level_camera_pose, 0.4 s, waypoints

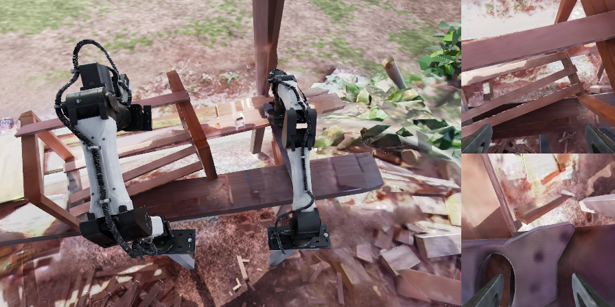R 232 925 718, 20 98 6, -3 7 -100, 68. L -280 588 446, -1 87 50, 100 -2 5, 94. Camera 914, 0 86 50, 100 0 0
R558731430520598506497507400068 L430647362499587550600498505094

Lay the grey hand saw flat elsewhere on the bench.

R558733430519598507497508400063
